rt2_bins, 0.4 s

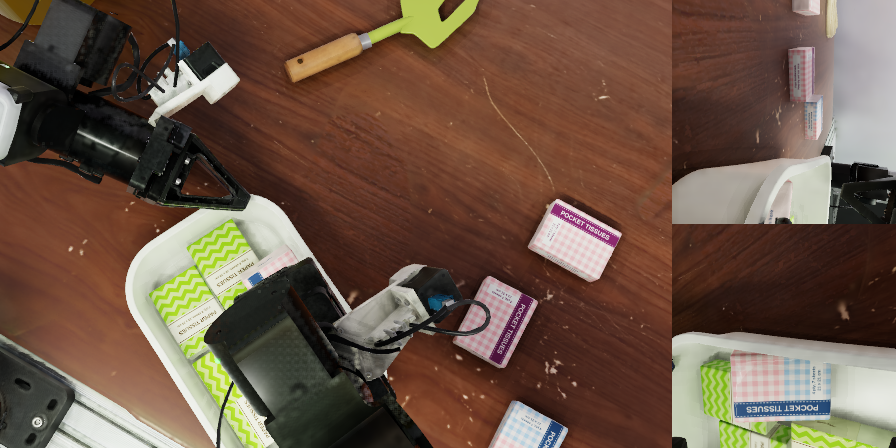R 198 34 116, 37 29 -88, -40 -81 -43, 82. L 262 155 75, 12 -94 -32, -3 -33 94, 4. Camera 157 -6 760, 18 10 -98, 49 -87 0

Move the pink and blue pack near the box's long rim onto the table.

0 133 151 95 111 126 125 40 128 128 128 128 128 128 244
